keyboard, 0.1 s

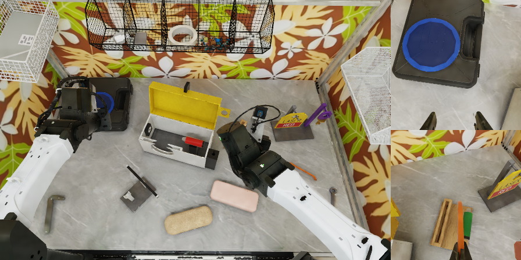R 176 618 308, 31 57 76, 94 -5 -35, 5. L -304 656 380, -10 78 62, 99 0 16, 38. Camera 834, 1 89 46, 100 -1 0

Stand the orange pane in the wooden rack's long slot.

R> a5 f8 w12 i1 e1 x5 L> x1
